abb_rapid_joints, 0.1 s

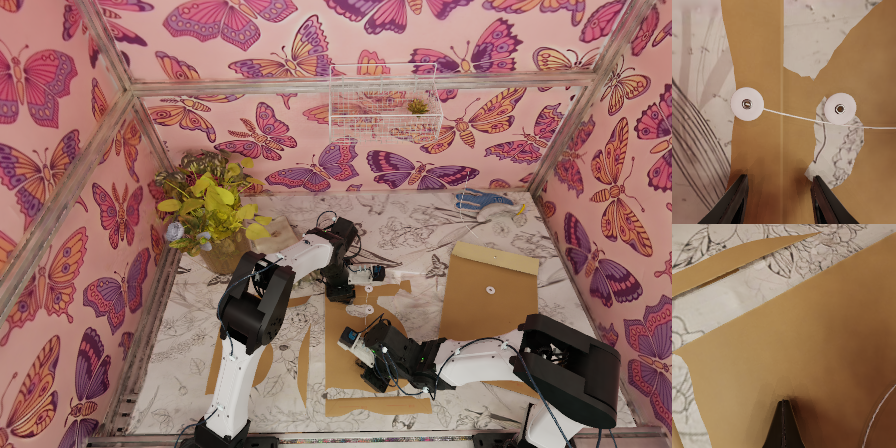R joints 60 99 38 7 0 -1, 184 24 17, 29 53 -80, 87 -49 0, 0. L joints -30 127 92 -48 14 59, 368 48 20, -1 -28 -96, -100 -1 1, 48. Camera -111 69 904, 63 1 -78, -1 -100 -2
T_ROB_R: MoveAbsJ [60.1,98.7,38.1,7.4,0.0,-0.9], vmax, fine, tool0;
T_ROB_R: g_MoveTo 0.0;
T_ROB_L: MoveAbsJ [-29.9,127.3,92.5,-47.7,14.5,58.9], vmax, fine, tool0;
T_ROB_L: g_MoveTo 47.8;

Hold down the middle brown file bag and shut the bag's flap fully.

T_ROB_R: MoveAbsJ [60.2,94.2,40.4,-1.4,-0.1,-1.2], vmax, fine, tool0;
T_ROB_L: MoveAbsJ [-29.9,126.0,89.4,-45.5,14.8,58.7], vmax, fine, tool0;
T_ROB_L: g_MoveTo 46.8;
